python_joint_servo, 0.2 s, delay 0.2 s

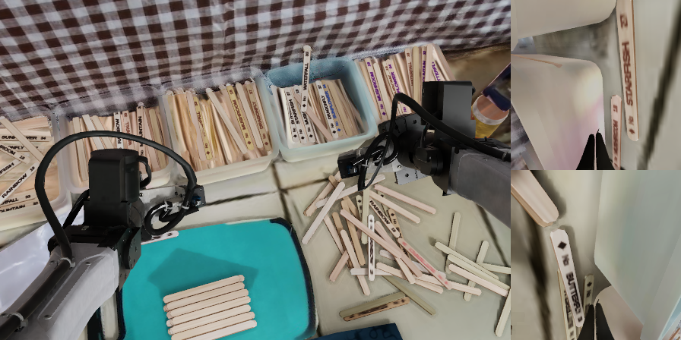R joints -12 120 72 -9 -11 -105, 490 -302 25, 58 7 -81, 81 10 58, 0. L joints -15 118 69 -3 -9 81, 490 125 36, 64 -1 -77, -77 4 -64, 0. Camera 147 6 758, 42 -10 -90, -22 -97 1
right.servo_j([-0.210, 2.088, 1.255, -0.151, -0.184, -1.838])
right.gripper.move(0.000)
left.servo_j([-0.265, 2.052, 1.201, -0.052, -0.150, 1.408])
left.gripper.move(0.000)

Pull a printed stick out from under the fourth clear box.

right.servo_j([-0.222, 2.092, 1.282, -0.116, -0.187, -1.818])
left.servo_j([-0.266, 2.053, 1.192, -0.014, -0.146, 1.409])
